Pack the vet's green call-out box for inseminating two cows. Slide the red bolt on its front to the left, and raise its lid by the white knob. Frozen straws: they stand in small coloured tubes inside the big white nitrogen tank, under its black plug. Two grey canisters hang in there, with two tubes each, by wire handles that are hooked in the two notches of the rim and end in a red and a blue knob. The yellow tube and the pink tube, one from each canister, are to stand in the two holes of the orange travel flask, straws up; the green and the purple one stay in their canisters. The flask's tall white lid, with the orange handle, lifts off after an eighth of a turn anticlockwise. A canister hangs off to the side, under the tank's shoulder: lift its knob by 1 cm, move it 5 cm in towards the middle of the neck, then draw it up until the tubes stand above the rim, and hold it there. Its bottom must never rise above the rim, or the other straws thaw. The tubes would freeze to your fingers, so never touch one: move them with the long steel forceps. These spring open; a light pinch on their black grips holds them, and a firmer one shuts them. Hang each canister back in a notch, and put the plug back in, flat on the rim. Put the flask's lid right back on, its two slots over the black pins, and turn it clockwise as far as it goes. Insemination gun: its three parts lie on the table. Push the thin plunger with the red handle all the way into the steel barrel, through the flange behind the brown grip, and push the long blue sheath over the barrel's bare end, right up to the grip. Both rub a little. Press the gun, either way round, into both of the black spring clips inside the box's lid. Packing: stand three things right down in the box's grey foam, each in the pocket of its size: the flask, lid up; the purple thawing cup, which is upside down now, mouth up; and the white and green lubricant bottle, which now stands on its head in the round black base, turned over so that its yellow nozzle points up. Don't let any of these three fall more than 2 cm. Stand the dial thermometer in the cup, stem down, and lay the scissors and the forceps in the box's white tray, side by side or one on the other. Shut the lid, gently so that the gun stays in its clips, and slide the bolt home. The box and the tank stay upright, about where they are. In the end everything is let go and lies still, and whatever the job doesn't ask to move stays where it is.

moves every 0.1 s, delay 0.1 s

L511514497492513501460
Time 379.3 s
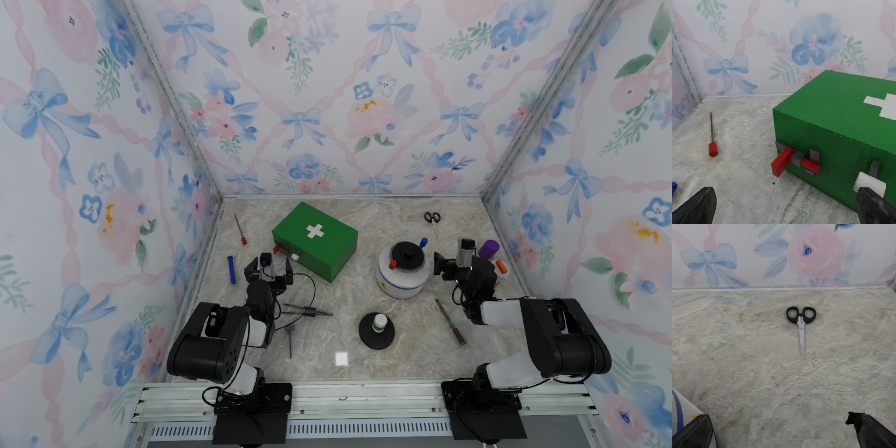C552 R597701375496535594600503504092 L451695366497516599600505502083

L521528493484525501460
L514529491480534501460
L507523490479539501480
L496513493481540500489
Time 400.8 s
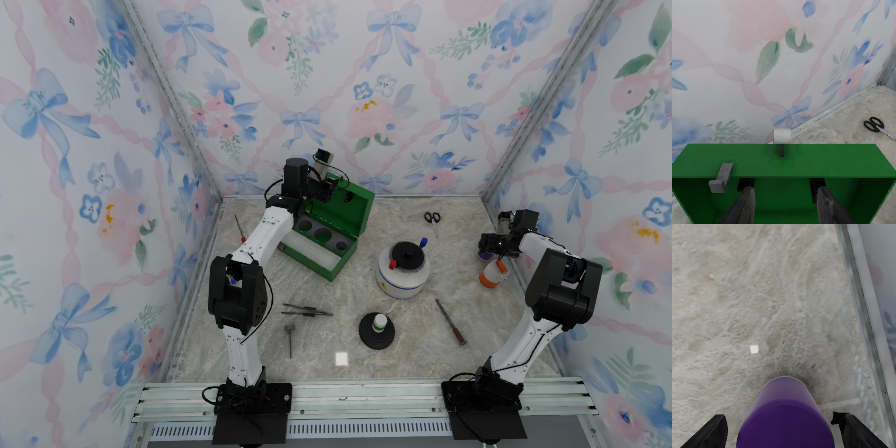C552 R643714390509586550598500482073 L499655415553535577583499444041

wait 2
R500501499500500500467 L505504490487501488532
R500500500500500500467 L509509479473502477532
R499501499500500500482 L509508466458502464517
R499501498499500500491 L508503457449502457500
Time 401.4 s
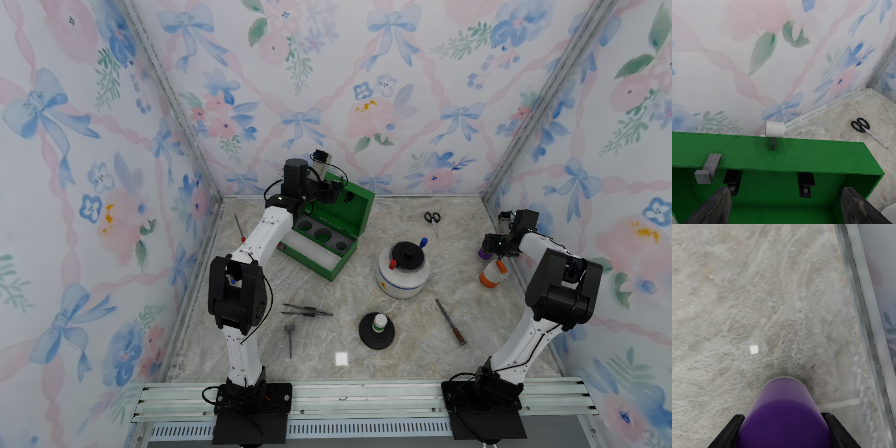C552 R643714390509586550598500482050 L500659411561541568579469448073

R497498495497500501491 L506495452443500454500
R496495491495500502491 L506487449440499453500
R496480492496501502490 L507480446438498454500
R496465493497502502490 L507473445437498455500
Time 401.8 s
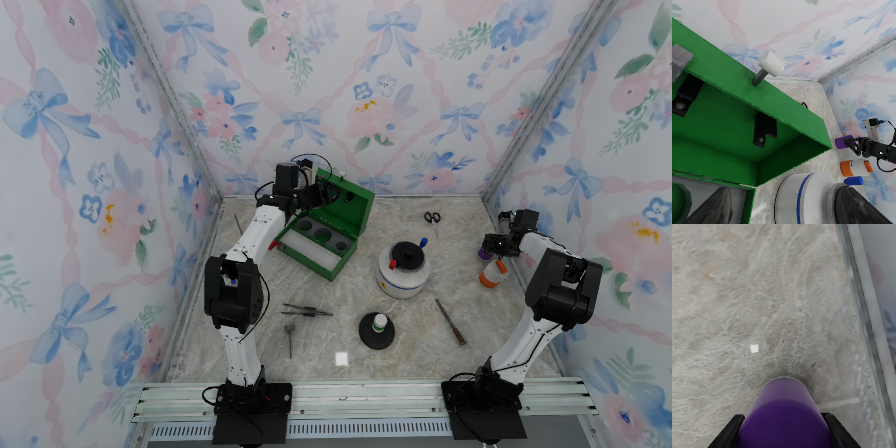C552 R642714389508588548598501482050 L500663402575544549559422480073

R488448502504506504490 L507472451442498461500
R480433511511511505490 L505474457447498465500
R456427515518513509490 L512484469461499475500
R434427517522514512490 L520491479473499483500
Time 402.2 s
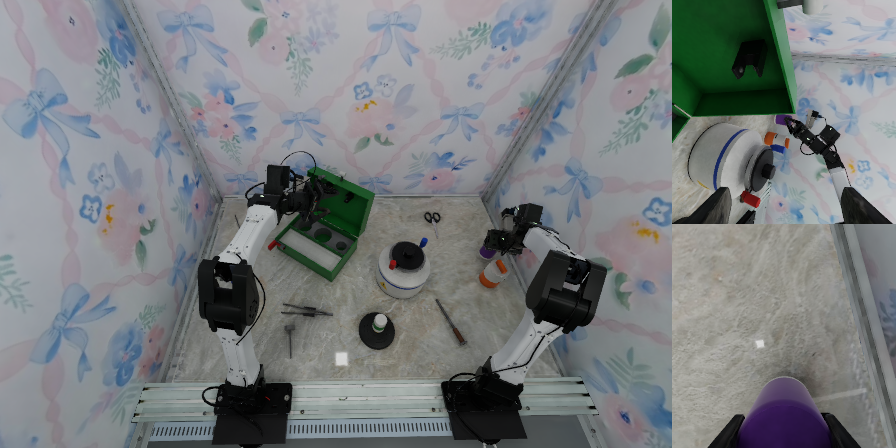C552 R639704390507587549597506475050 L501660392587537532529408528073

R419433515524514516490 L524491486485501490500
R416442510524515520490 L526491489493503494500
R420448509523515524490 L520491491497504496500
R423447509524516526490 L512492494499503497500
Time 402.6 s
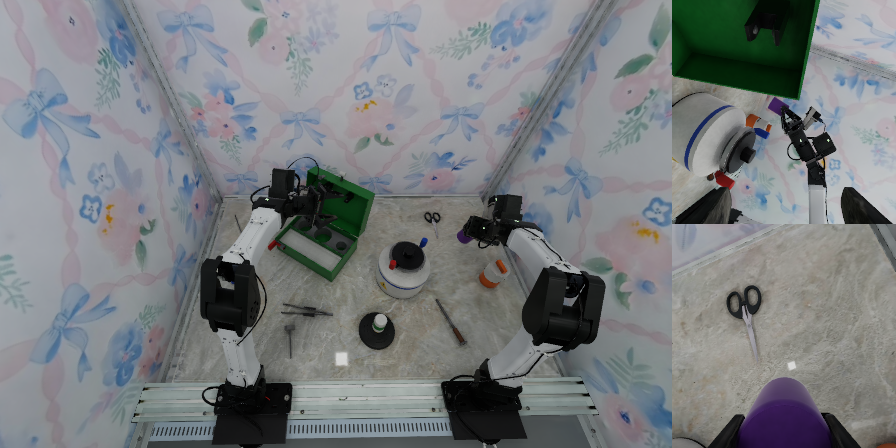C552 R607689392496576565591530470050 L507661389589535528523411540073

R423444509526515530490 L506493496499502498500
R421441509527514532490 L504494497
R420439507527513537490 L504494497
R420436508527511540490 L504494497
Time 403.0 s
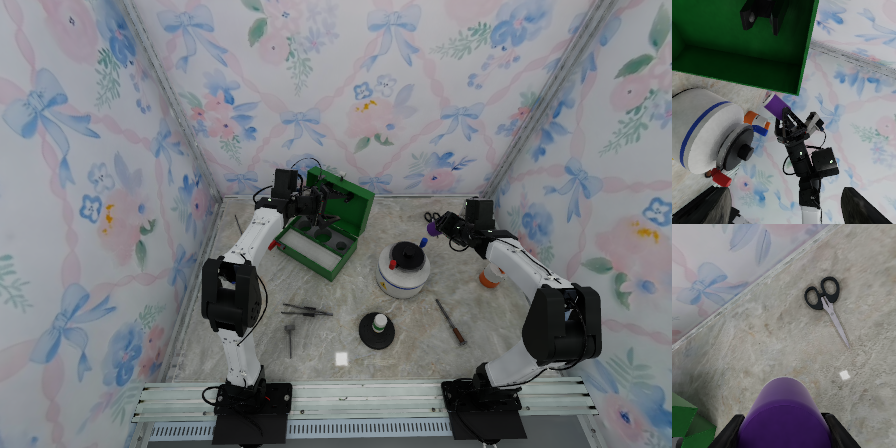C552 R583682393484564575578555470050 L507660389589535528522411541073

R420435505526509545490 L504494497
R421432503526508548490 L503494498
R421439498522505547490 L503495498
R421445493518502546490 L502497499
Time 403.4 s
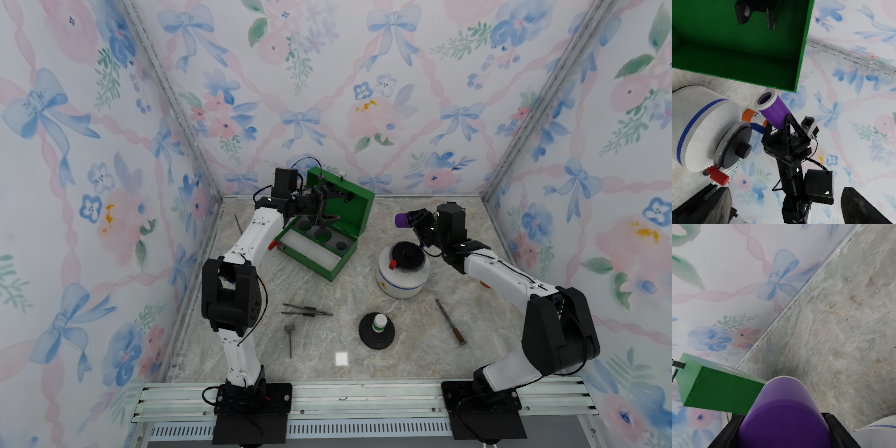C552 R552673391463539584545587479050 L508659389590534527522411540073

R425451492515500547490
R429459493511498547490
R445469496508498541490
R459472497506498534490
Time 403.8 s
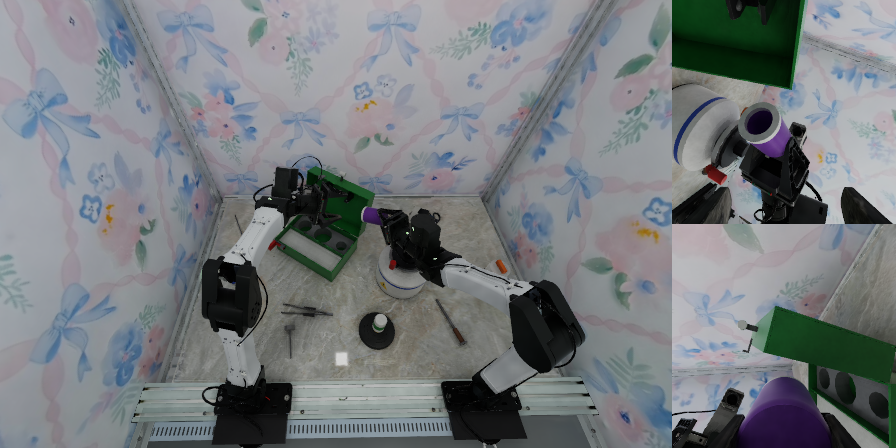C552 R531669388449521584515598484050 L508659389590534526522411540073

R480470498507501525490
R492470499507502517490
R499472499507503512490
R499477498506502508490
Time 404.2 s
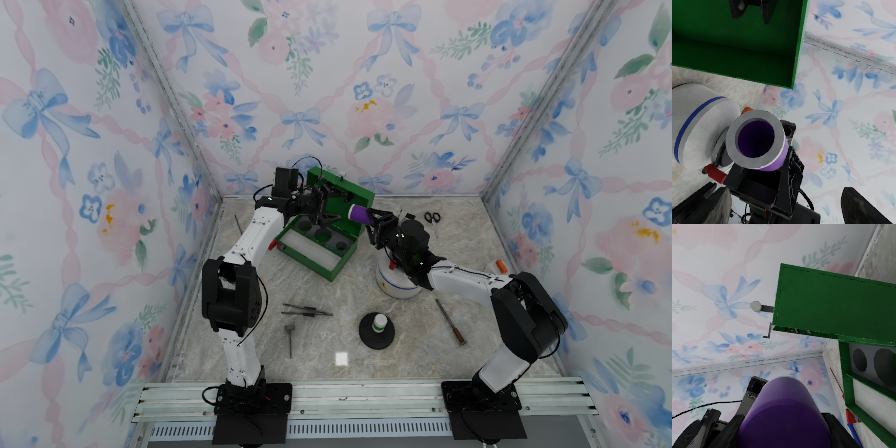C552 R526666389446512584499599486050 L508659389590534526522411540073

R499481498505502506490
R499483498504502505490
R499485497504501504490
R500489498503501503490
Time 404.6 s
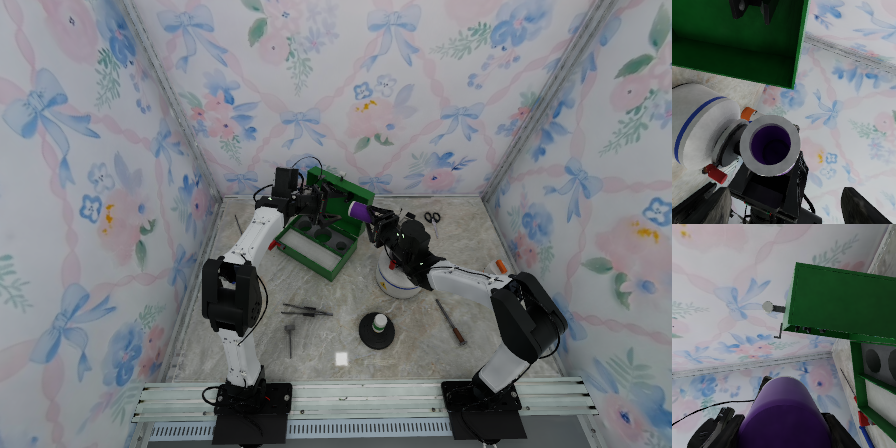C552 R525664389447508584495599488050 L508659389590534526522411540073

R501491498
R501494499
R501495498
R500496498
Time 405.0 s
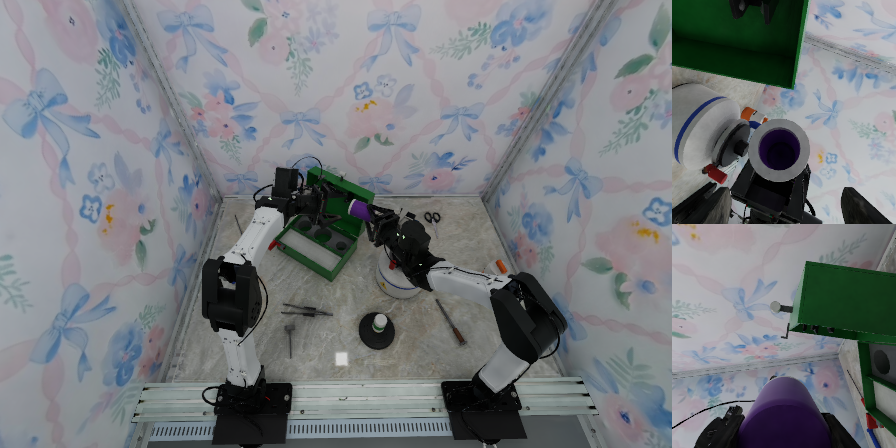C552 R526663389448506585494599489050 L508659389590534526522411540073

R500496498
R500495498
R501496499
R501498499
hold
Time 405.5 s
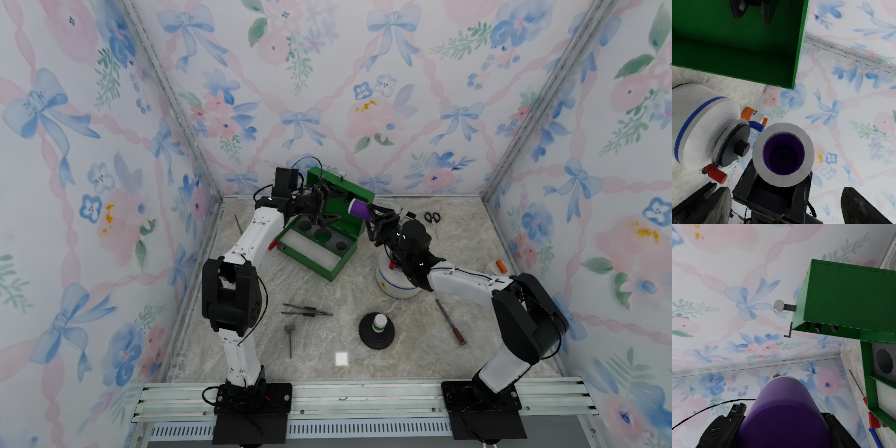C552 R526661388448505585493599490050 L508659389590534526522411540073

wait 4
L504501504502498500500
L509501509502497500500
L519506510502497500500
L526511509501497501500
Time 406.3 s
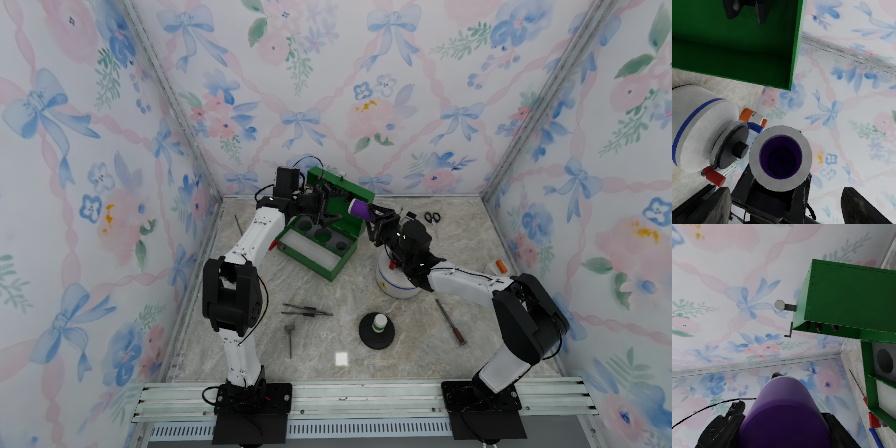C552 R526662388448505585493599490050 L510659390590534527522411540073

L526511507
L522509506501498501500
L511505506
L504503506
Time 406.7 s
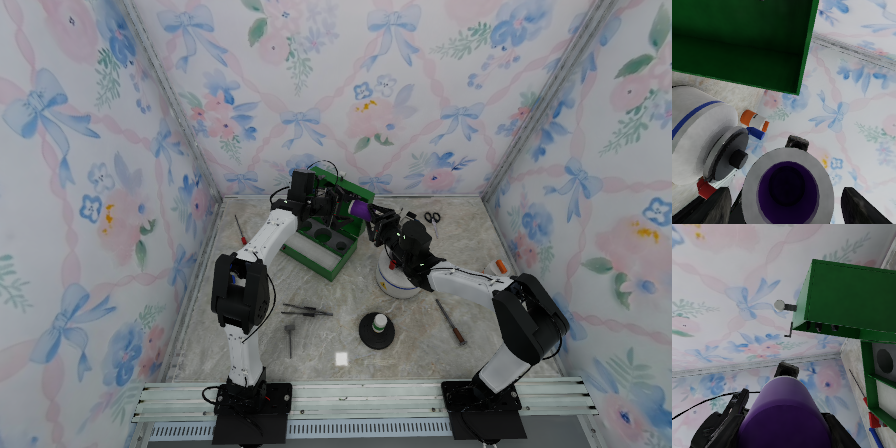C552 R526662388448505585493599490050 L519663390590535526523411540073

L500500506
L499498505
L499499504
L500499504
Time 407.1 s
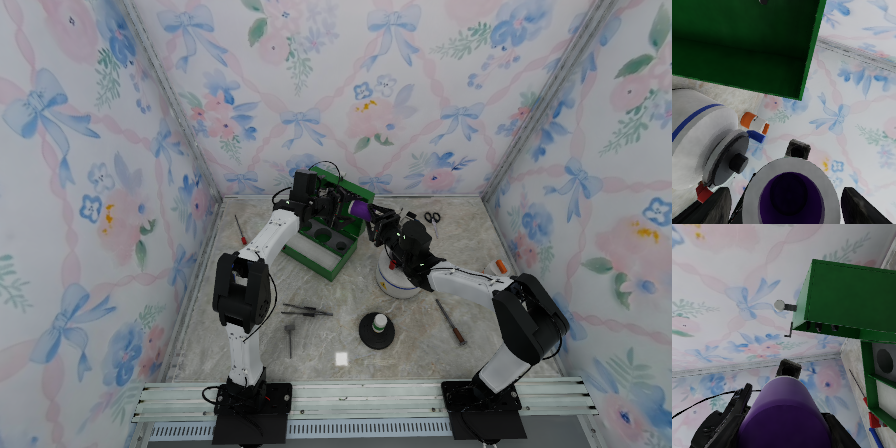C552 R526662388448505585493599490050 L519663391590535527523411540073

L500499503
hold
hold
hold
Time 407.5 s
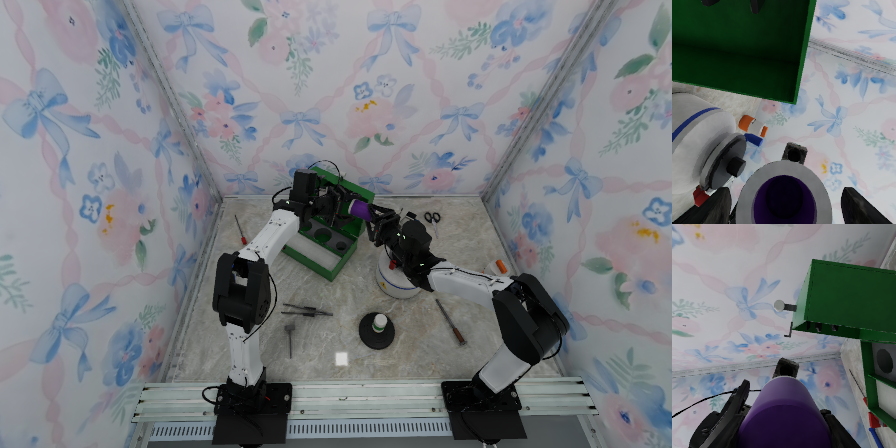C552 R526662388448505585493599490050 L519663391589535529522411539073

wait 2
L500502499
L500502499
L500502499
L500502499
L500501499500500500467
L500501500500500500467
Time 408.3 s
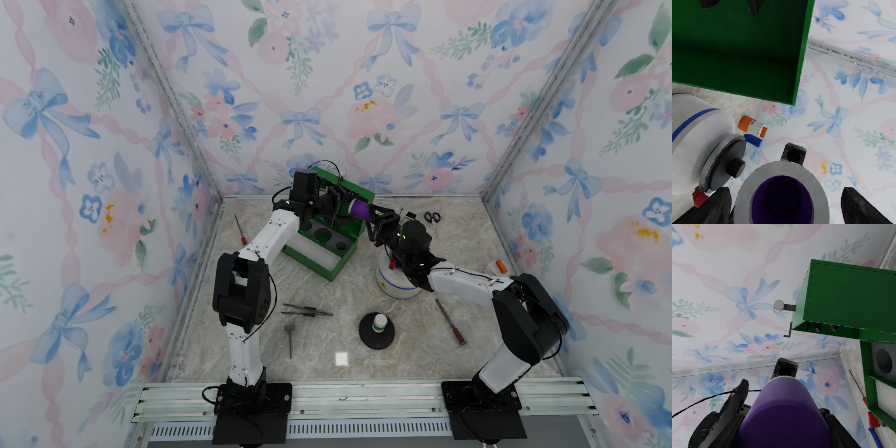C552 R526662388448505585493599490050 L519663392589535529522411539058

L500500500500500500482
L500499500500500500492
R500500500500500500516 L500499500500500500492
R500501500500500500516 L500499500500500500492
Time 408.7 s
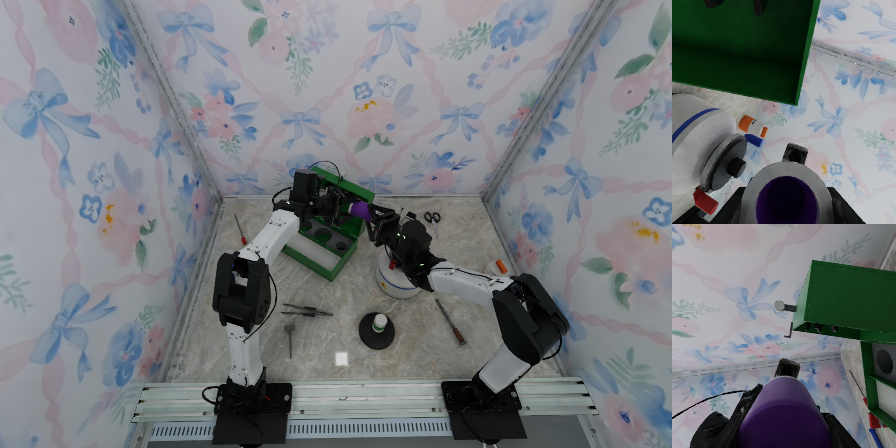C552 R526662388448505585493599490058 L519663392589535529522411539049

R500501500500500500512
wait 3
R500500499
R501500497
R508500487 L499500501502500500490
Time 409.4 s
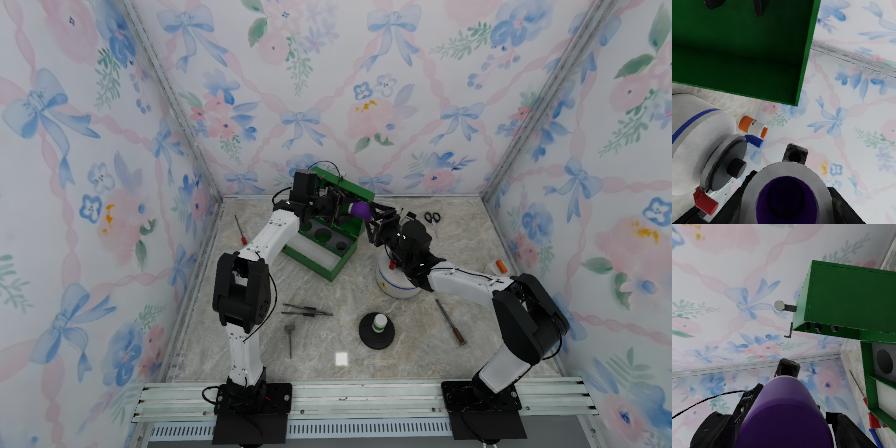C552 R526662388448505585493599490064 L519663392589535529522411540049

R515499477 L498501502503500502490
R517494472 L486509510515498511490
R516492473 L474516519526496519490
R509494483 L454527529538494533490
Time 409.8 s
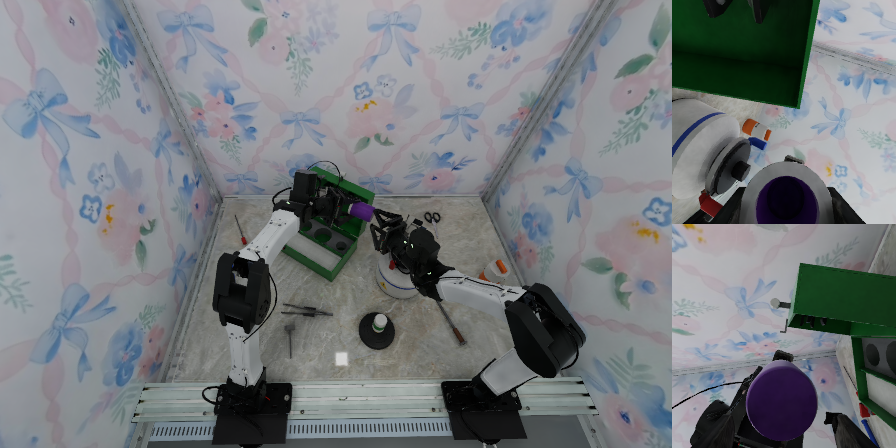C552 R532662379448505585493599490064 L516667394585540534531409528049

R504498491 L438533536545493544490
R499499498 L425534541548496555490
R498501499 L421529542548499562490
L423525541543504566490
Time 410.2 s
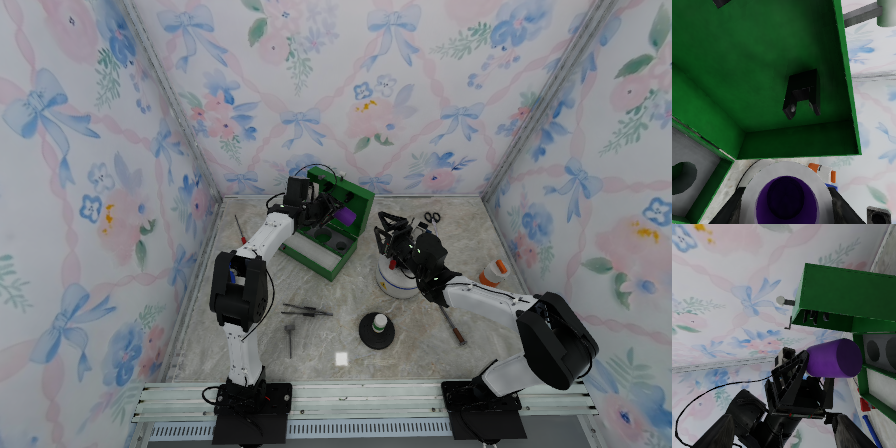C552 R532661378448505585493599490064 L499679403563556554566425500049

L425528538536506569490
L434529535527506562490
L442531533520506554490
L458530526513504538490
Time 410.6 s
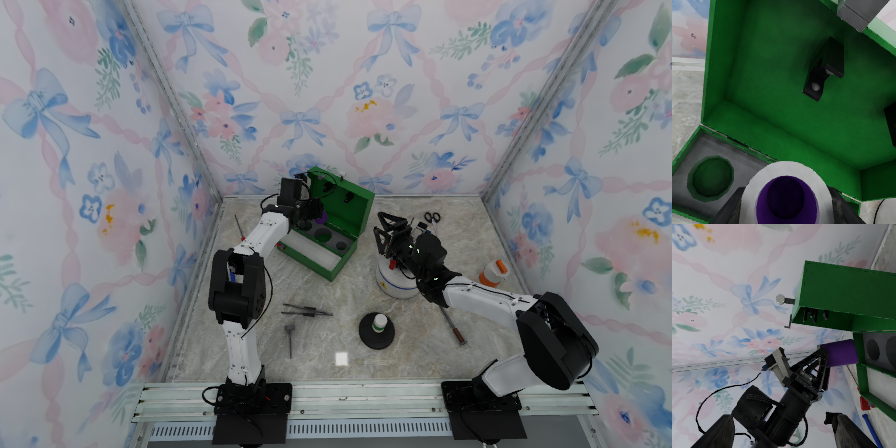C552 R532661378447505585493599490064 L481689412531567567595477479049

L471525521511502525490
L482518514509501514490
L488516509506500508490
L491509508505500505490
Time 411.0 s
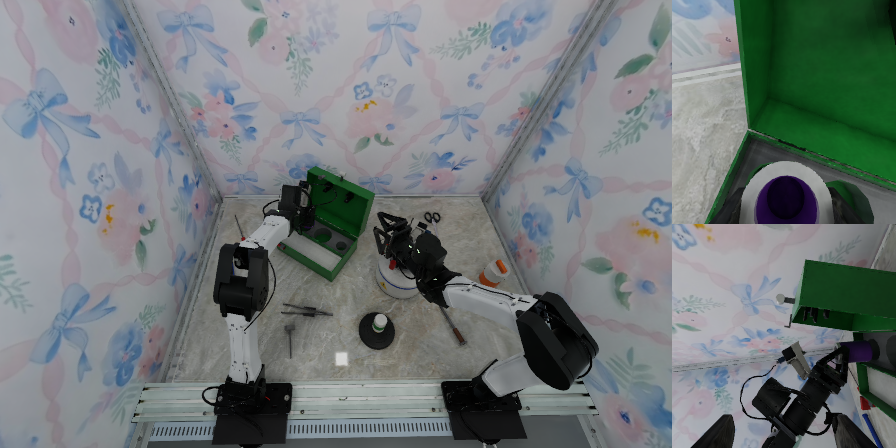C552 R532661378447505585493599490064 L476699414521569569597496475049

L492502508505499503490
L493497507505499502490
L493495507504499502490
L493496506504499502490
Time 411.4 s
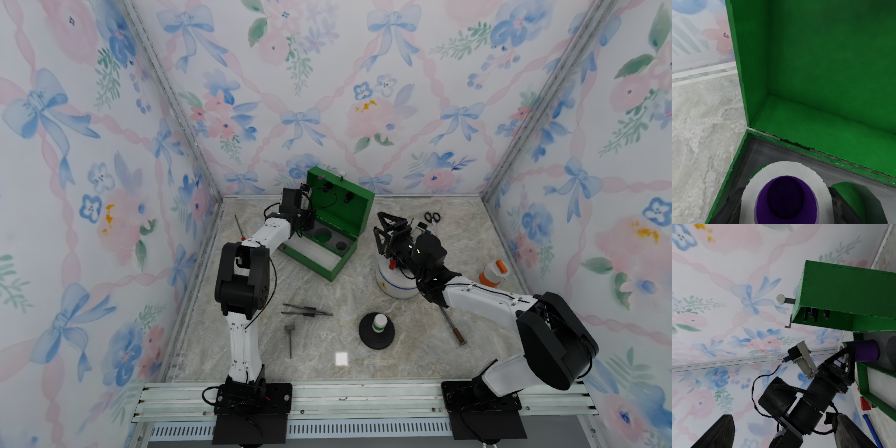C552 R532661378448505585493599490064 L476700415521569569597497474049

L493496506503498502490
L494496505503498501490
L495498503
L497499502
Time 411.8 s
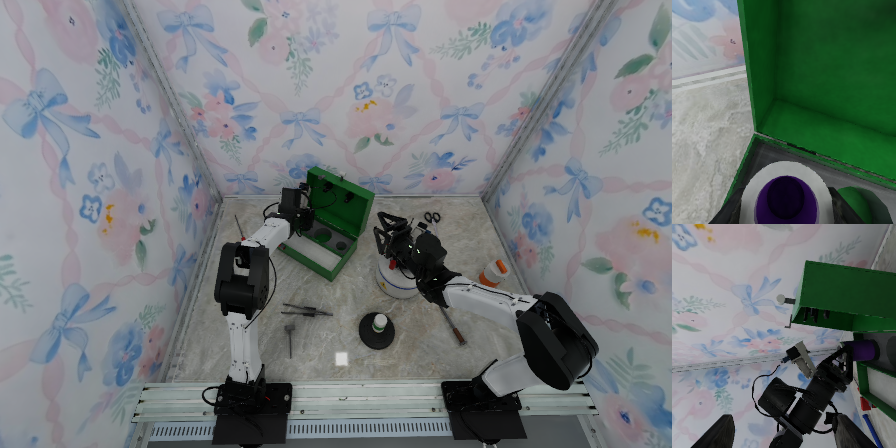C552 R532661378448505585493599490064 L474699416519567572597499475049

hold
hold
hold
hold
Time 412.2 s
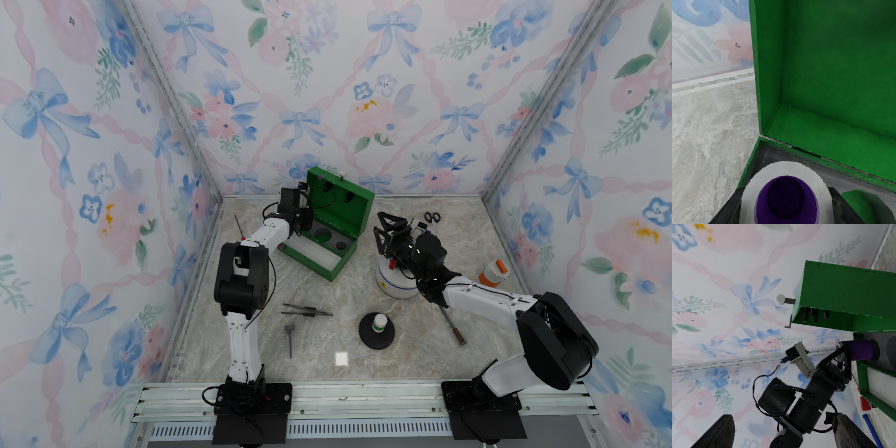C552 R532661378448505585493599490064 L474699417518567572597500476049

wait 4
L500501500501500500490
L499503499
L498504498
L498504498
L497503499
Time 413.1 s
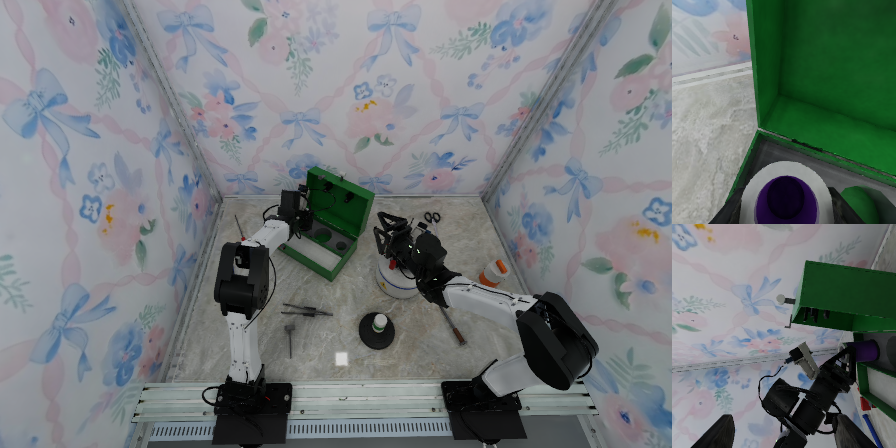C552 R532661378448505585493599490064 L474702415518568571597500476049

L498503501
L498504501
L498506501
L499508501
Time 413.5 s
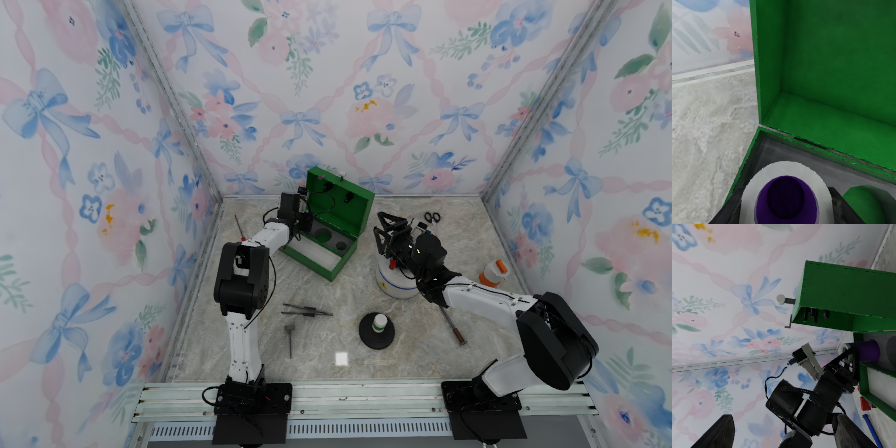C552 R532661378448505585493599490064 L473703415518566573597500476049

L499507500
L499507500
L499505500
L499504500
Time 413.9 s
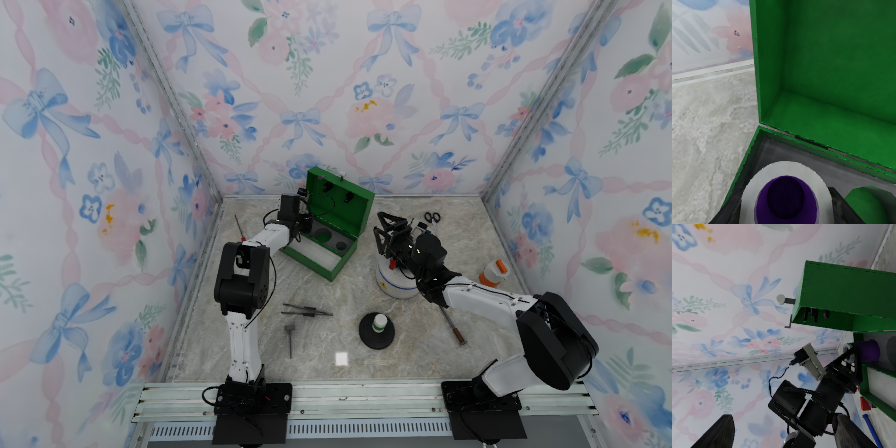C552 R532661378448505585493599490064 L473704415518566573597500476049

L499504500
L499504500
L500503500
L500502500
hold
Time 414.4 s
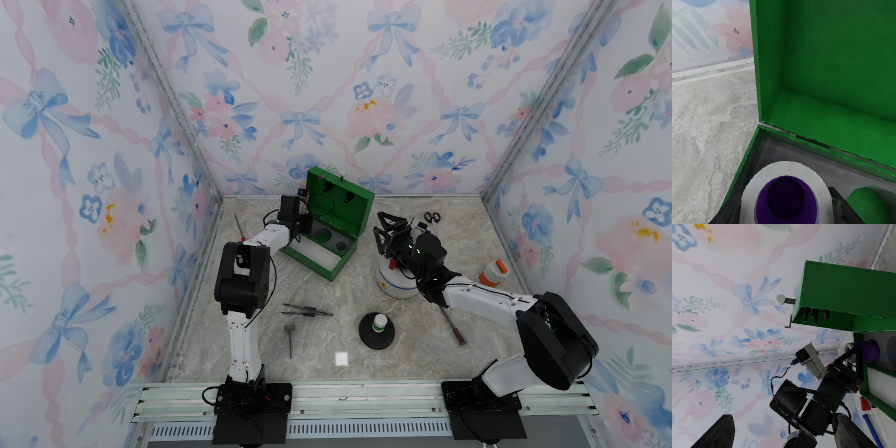C552 R532661378448505585493599490064 L473705415518566573597500476049

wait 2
L500502502
L501503504502500499490
L501511504
L501517503501500499490
L501518502
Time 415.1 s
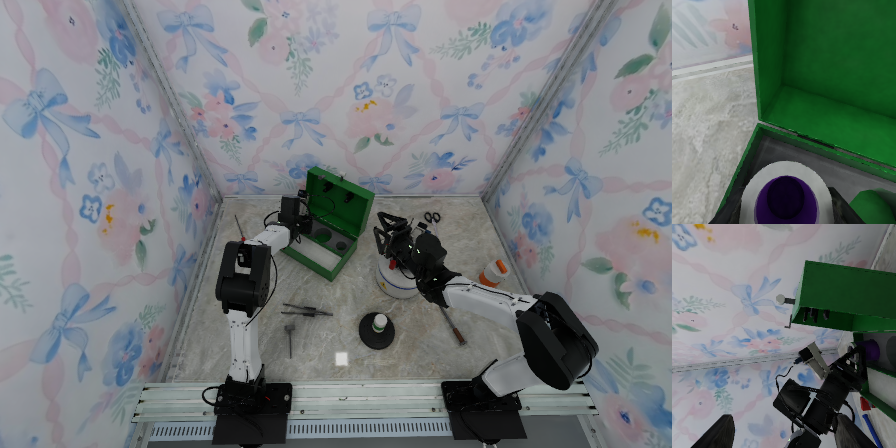C552 R532661378448505585493599490064 L473709416518566573597500476049

L501515501499500499490
L501507501
L501503501
L501502500
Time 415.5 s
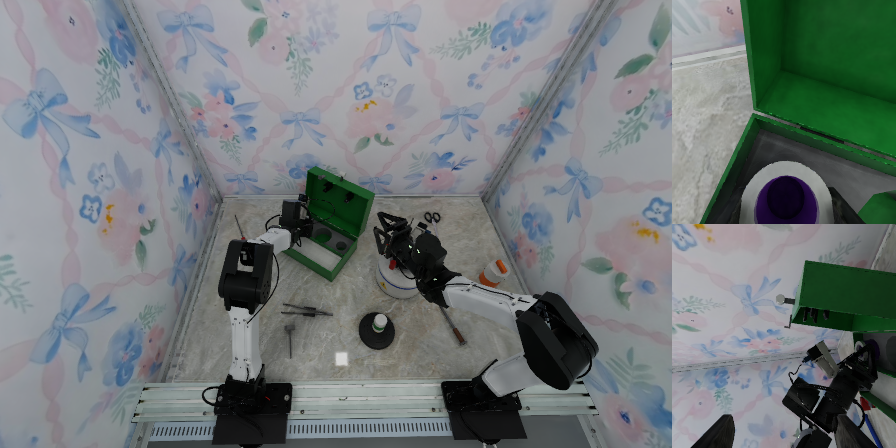C552 R532661378448505585493599490064 L473712416518567573597500476049

L501502500
L501502500
L500502500
L500502499
L501502499
L501502499
L501502499
L501502499
L500502499
L500502499
L501502499
L501502499
L501503499499500500514
L500503498499500500510
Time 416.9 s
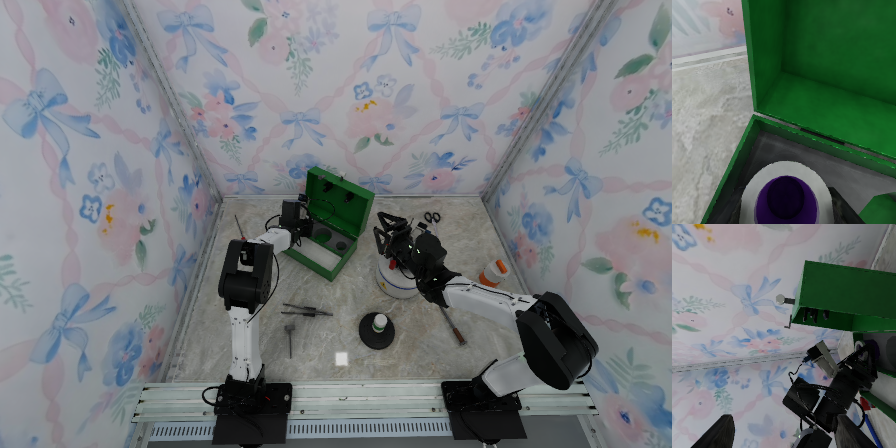C552 R532661378448505585493599490064 L473712416518566573597500476051

L499499492497500501506
L497494486495500501500
L494488468490498500500
L491481451484497499500
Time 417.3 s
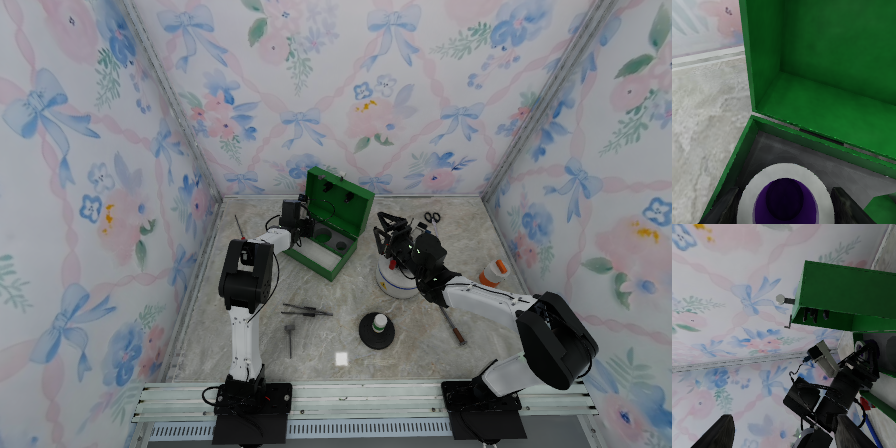C552 R532661378448505585493599490064 L473712415519567572597499476058

L489481426476494498500
L489484411470492498500
L489489400467490498500
L490490396466489499500
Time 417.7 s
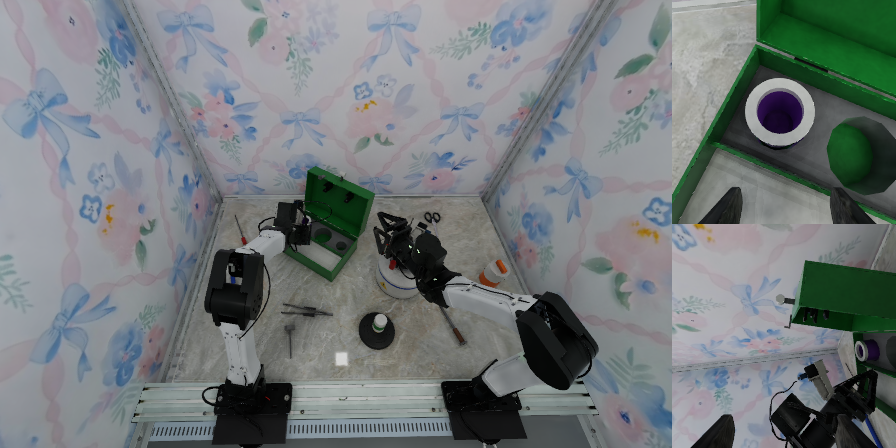C552 R532661378448505585493599490064 L470708394517581556598491484058

L491490395466489500500
L492490394466489501500
L491490393466489503500
L489491392466489505500
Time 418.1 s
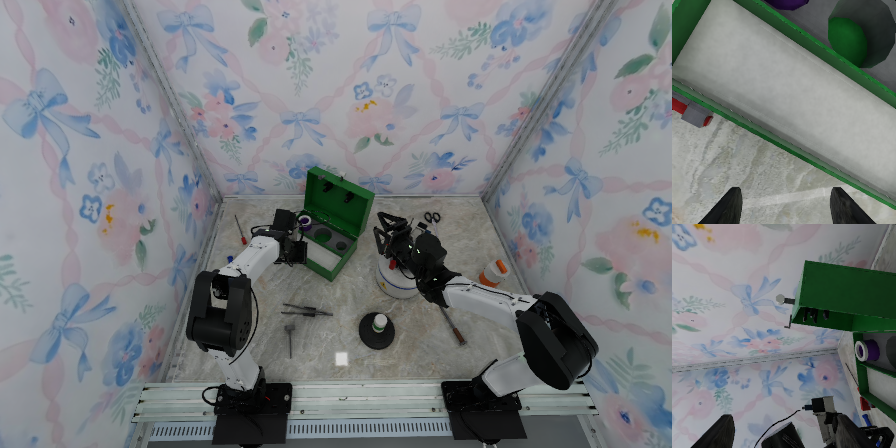C552 R532661378448505585493599490064 L468706366514594530599486498058

L488490393467490507500
L487489394468491508500
L488489405472493509500
L489490415476494509500
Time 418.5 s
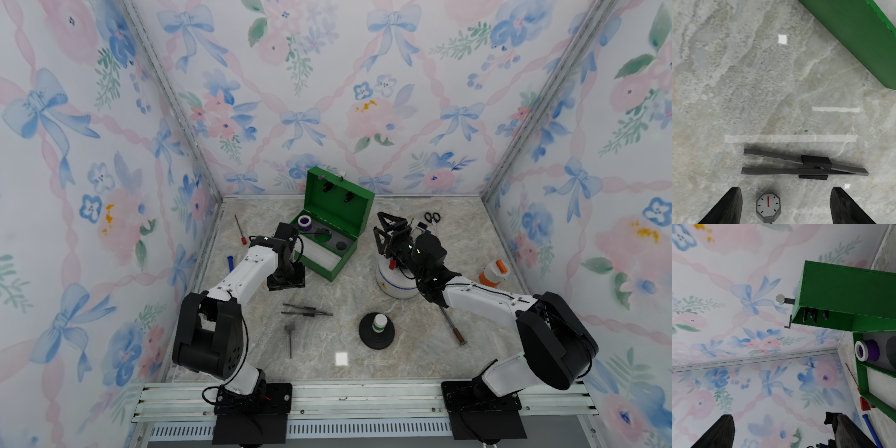C552 R532661378448505585493599490064 L467704339509600503599491509058

L492499437484497507500
L494508455490498505500
L493515466492499505500
L492518472493500505500
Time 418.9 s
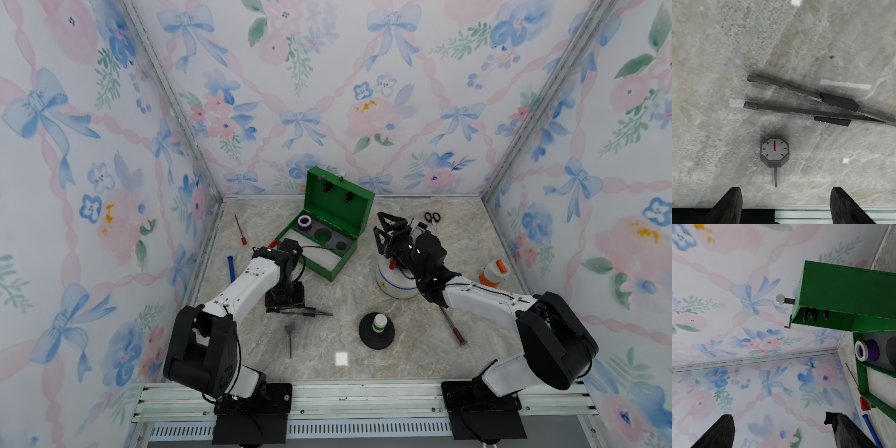C552 R532661378448505585493599490064 L467708325505599489599497512058

L493510481496500504500
L495502488498501503500
L496496493
L496495493
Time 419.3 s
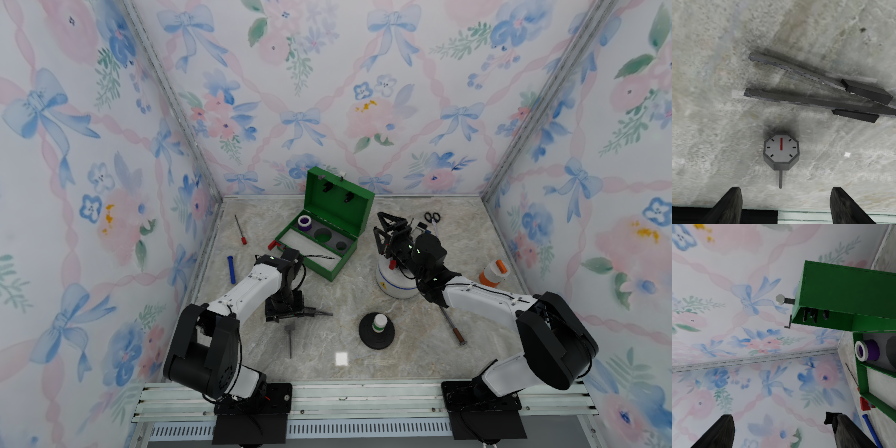C552 R532661378448505585493599490064 L467711322504599487599498513058

L495495492499501503500
L495495491498501503500
L495495491498501502500
L495495492
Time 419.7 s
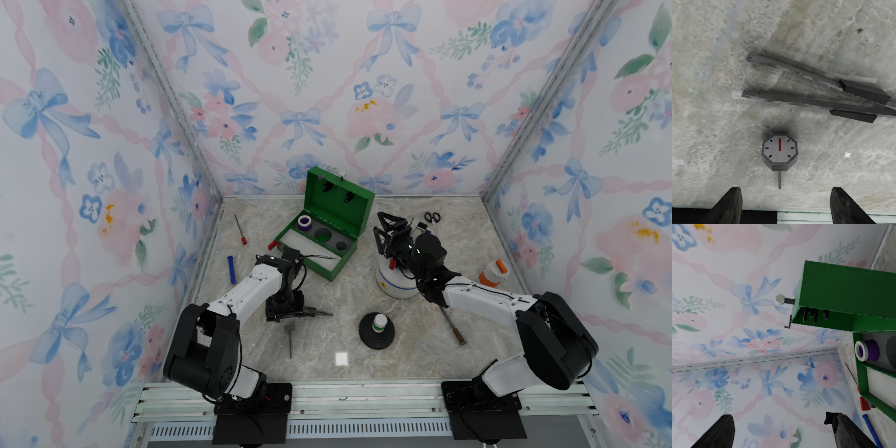C552 R532661378448505585493599490064 L467711322503599486599498513058

L496496495
L497498497
L498500498
hold
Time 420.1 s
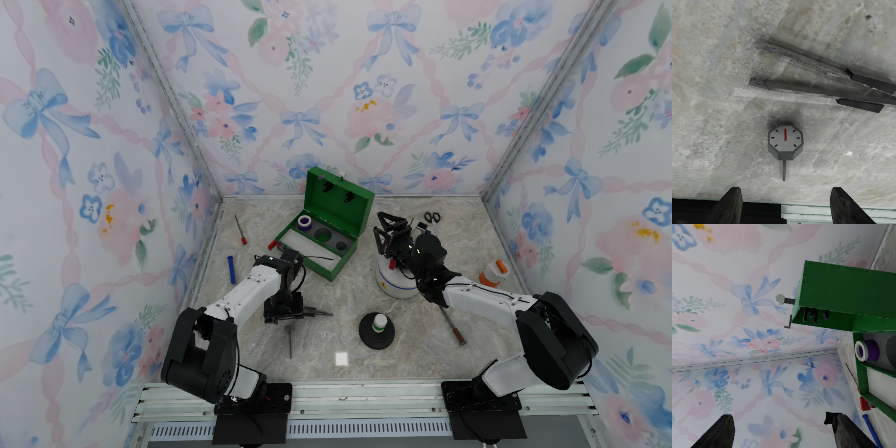C552 R532661378448505585493599490064 L466710320502599486599500513058

hold
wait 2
L503506506503500499500
L505512510505500498500
L505524510506500498500
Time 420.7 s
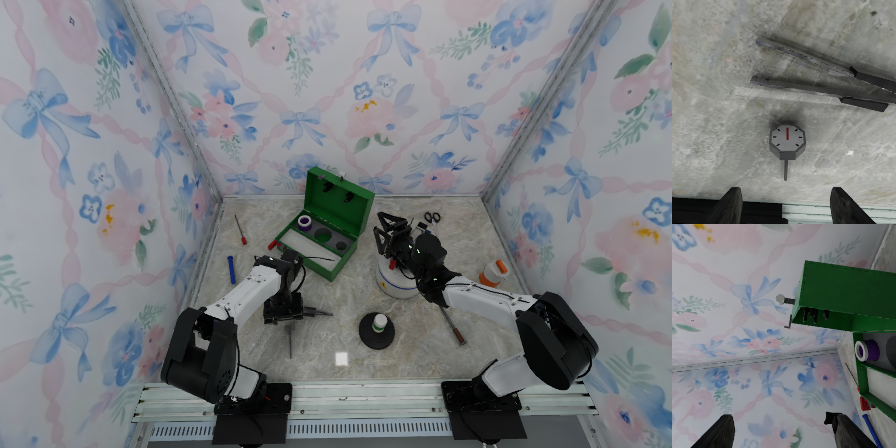C552 R532661378448505585493599490064 L466712320502599486599499513058

L506532509505501498500
L505535504503501499500
L504534502501501500500
L503525502500501500500
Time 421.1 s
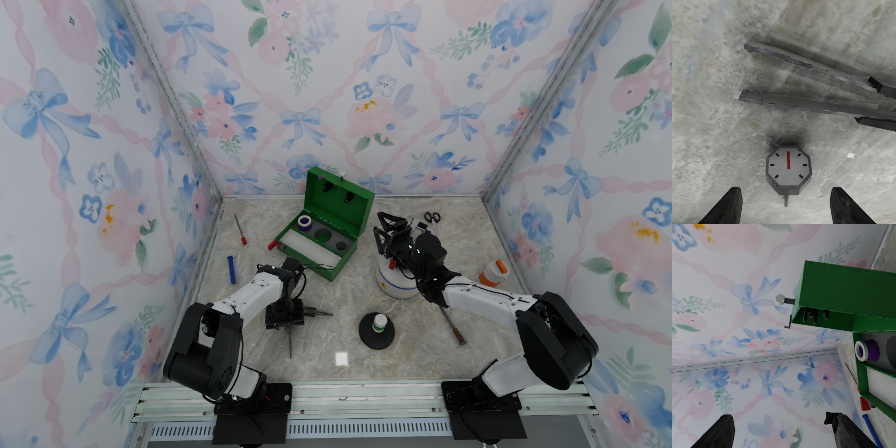C552 R532661378448505585493599490064 L466721318502599486599500512058

L503517502
L503510504
L503506504
L503504505
